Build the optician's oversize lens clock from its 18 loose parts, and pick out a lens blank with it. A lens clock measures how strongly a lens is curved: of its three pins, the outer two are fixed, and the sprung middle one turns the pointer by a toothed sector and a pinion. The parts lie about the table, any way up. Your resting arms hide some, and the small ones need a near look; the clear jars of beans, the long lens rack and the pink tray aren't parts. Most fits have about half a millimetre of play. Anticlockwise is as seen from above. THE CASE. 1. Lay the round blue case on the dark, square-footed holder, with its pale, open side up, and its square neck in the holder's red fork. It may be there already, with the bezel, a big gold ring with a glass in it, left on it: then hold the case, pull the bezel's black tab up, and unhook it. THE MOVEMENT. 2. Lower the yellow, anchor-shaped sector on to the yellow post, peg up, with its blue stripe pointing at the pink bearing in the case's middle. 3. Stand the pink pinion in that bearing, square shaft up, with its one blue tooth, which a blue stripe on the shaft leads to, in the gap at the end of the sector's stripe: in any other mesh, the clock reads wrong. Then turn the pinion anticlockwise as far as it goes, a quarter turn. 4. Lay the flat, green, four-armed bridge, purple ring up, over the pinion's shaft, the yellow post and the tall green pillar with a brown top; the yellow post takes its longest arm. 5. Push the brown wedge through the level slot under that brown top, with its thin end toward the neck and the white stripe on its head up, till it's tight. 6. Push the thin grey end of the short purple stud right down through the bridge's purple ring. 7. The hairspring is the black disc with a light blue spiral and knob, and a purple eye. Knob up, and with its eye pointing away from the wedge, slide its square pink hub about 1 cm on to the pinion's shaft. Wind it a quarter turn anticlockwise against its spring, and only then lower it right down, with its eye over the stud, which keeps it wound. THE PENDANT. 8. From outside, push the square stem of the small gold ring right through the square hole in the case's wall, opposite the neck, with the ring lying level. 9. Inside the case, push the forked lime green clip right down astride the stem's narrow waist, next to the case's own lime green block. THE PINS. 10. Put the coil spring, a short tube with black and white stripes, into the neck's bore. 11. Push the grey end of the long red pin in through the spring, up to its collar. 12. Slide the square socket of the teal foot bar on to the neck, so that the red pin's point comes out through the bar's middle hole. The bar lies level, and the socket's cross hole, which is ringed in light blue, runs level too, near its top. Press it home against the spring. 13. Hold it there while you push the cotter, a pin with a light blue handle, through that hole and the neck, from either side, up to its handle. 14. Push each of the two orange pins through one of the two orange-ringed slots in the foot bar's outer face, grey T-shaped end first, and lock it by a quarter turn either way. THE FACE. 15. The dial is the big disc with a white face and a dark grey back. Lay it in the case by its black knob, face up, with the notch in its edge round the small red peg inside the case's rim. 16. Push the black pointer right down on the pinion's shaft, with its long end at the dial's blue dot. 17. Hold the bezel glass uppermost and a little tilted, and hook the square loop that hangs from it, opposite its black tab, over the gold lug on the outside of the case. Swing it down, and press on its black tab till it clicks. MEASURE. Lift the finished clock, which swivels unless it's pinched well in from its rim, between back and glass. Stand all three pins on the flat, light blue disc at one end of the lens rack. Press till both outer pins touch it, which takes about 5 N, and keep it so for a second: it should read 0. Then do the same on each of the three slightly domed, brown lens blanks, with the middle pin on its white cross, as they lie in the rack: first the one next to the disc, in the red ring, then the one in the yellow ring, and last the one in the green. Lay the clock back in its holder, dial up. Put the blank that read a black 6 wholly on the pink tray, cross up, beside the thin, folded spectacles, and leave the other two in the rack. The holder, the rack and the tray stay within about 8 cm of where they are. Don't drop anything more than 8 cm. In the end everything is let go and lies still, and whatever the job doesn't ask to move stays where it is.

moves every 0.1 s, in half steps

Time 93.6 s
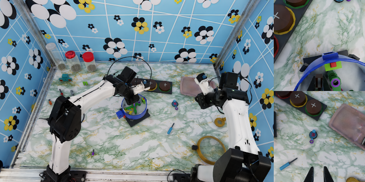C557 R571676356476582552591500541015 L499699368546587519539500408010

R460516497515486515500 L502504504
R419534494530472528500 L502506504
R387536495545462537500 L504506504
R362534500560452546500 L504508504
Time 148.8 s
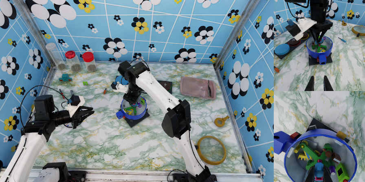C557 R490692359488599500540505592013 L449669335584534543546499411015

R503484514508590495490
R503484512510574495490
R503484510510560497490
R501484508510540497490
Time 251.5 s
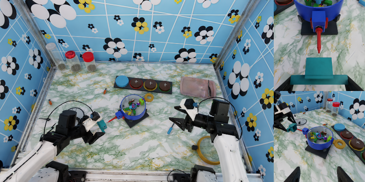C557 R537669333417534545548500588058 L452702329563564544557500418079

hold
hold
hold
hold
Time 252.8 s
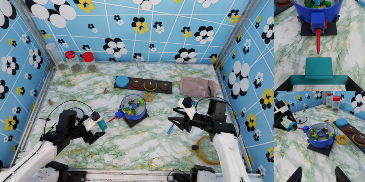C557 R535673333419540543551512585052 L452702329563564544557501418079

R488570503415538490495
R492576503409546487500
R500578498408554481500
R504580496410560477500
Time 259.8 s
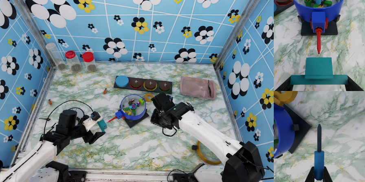C557 R521693334480593530593528477013 L452702329562564544557501418079

R357394489529408540490
R354400479529404540490
R355426465523400538490
R358454457519398535490
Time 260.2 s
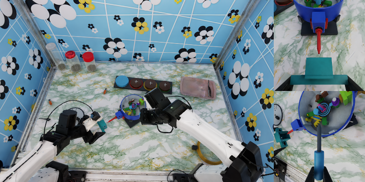C557 R501683329452585521587544521013 L452702329562564544557501418079

R391502458508418523490
R419530464503436516490
R448536478505460512490
R465538489507474510490
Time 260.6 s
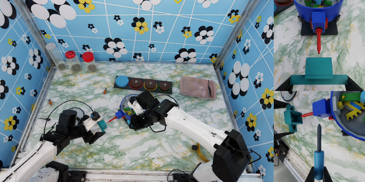C557 R491689323445584502576549543013 L452702329562564544557501418079

R476540496509484509490
R478542502509490509490
R478536506511492511490
R479530508511494511490
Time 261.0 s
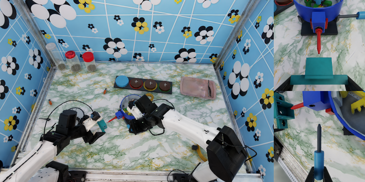C557 R490697322446584499575549545013 L452702329562564544557501418079

R479512510513494511490
R479498510511494511490
R481490509511494509490
R483490507511496509490
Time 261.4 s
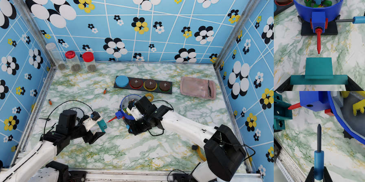C557 R490700323445583499574549546013 L452702329562564544557501418079

R484492505509496507490
R486490505509496507490
R488492503506496506490
R492494503504498504490
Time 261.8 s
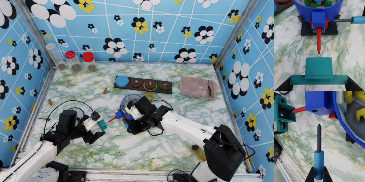C557 R488699323443582501572550549013 L452702329562564544557501418079

R496496500
hold
hold
hold
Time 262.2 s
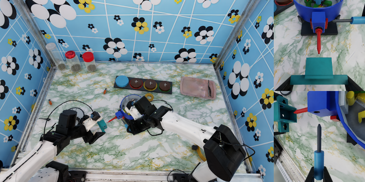C557 R488699323442581501571550549013 L452702329562564544557501418079

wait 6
L506498506
L513498509502500498490
L517498515
L518494521506496498490
L512492521506496498490
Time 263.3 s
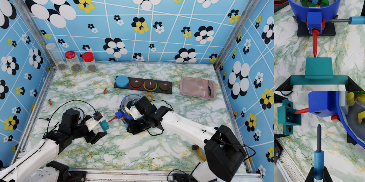C557 R488699323442581502571550549013 L454703329563565542556499417079

L510488521506494498490
L510488523506494498490
L512488523506496498490
L512490523506496500490
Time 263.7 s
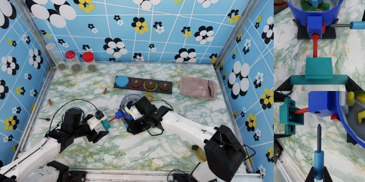C557 R488699323442581501571550549013 L457703330564564542556498417079

L512490523506496500490
L510490521506496500490
L505490518506496500490
L501490514506496500490
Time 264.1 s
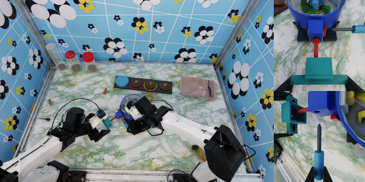C557 R488699323442581501571550549013 L458703332564564543557499418079

L501490512506496500490
L501492512506496500490
L499492512506496500490
L499492510
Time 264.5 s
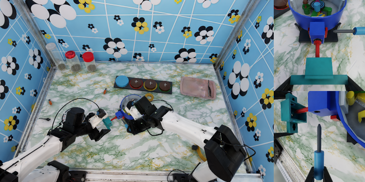C557 R488699323442581501571550549013 L458702332563563544557500418079

L498494506
L500496504
hold
hold
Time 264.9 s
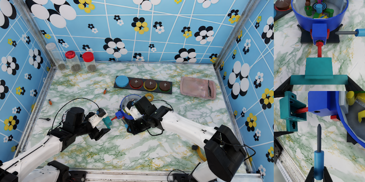C557 R488699323442581501571550549013 L458702333563563546558501419079

hold
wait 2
L506500504
L515500509
L521500512
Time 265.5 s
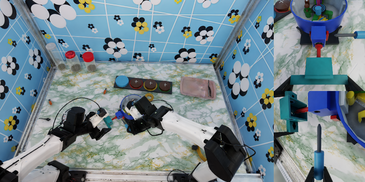C557 R488699323442581501571550549013 L460701334563563545558501418079

L521502516
L511502513
L509500513
L511500513
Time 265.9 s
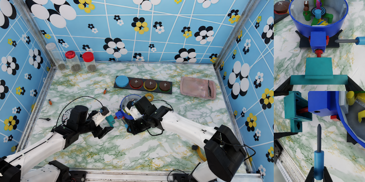C557 R488699323442581501571550549013 L462701335563563545558501418079

L513502513
L513502513
L513502513
L513502511
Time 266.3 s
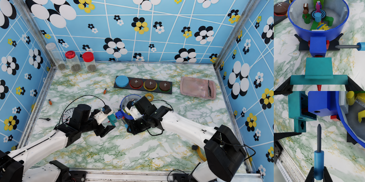C557 R488699323442581501571550549013 L464701337563563545558501418079

L507502510
L502502506
L500502504
L500504504
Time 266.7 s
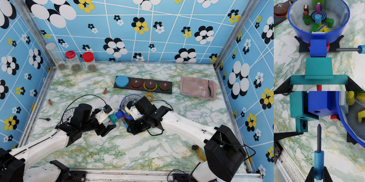C557 R488699323442581501571550549013 L465701338563563546558501419079

L500504502
hold
hold
hold
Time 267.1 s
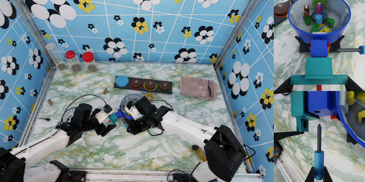C557 R488699323442581501571550549013 L465701338563563546558501419079

hold
L502502502
L504502504
L508500505
L509498507
L511498509
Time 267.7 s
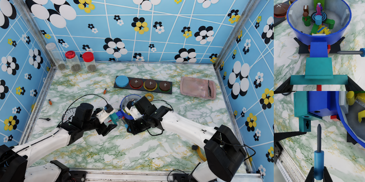C557 R488699323442581501571550549013 L466702339563563545558501418079

L513498509
L515498511
L515498511
L513498509
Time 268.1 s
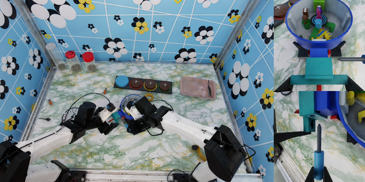C557 R488699323442581501571550549013 L469702340563563545558501418079

L511500509
L513500509
L511498509
L506498506
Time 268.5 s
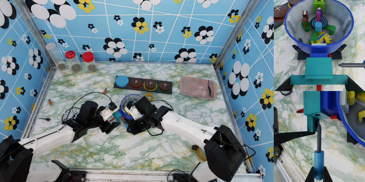C557 R488699323442581501571550549013 L470702341563563545558501419079

L502500504
L502500504
L502500504
L502498504
L502498504
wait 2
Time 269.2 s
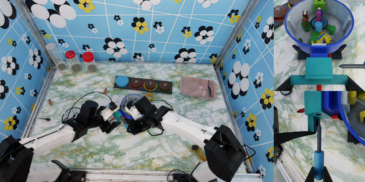C557 R488699323442581501571550549013 L470702342563563545558501419079

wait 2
R496498504
R495498510
R491496515502500502490
R493498515
R497506510
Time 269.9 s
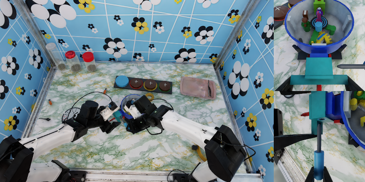C557 R487697324441581502571550550013 L470702342563563545558501419079

R499508508
R499508508
R499508508
R499508508
R498508506
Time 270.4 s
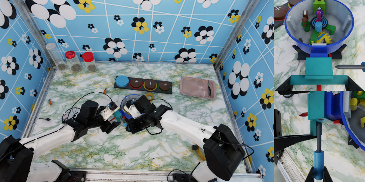C557 R487698324442581502571550549013 L470702342563563545558501419079

R498504504
R498500504
R498498504
R498498504
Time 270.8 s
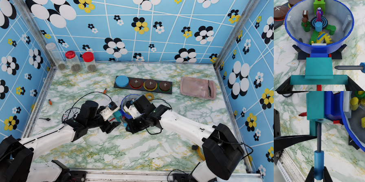C557 R486699325442581501571550550013 L470702342563563545558501419079

hold
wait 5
R502500502
R502500504
R502500504
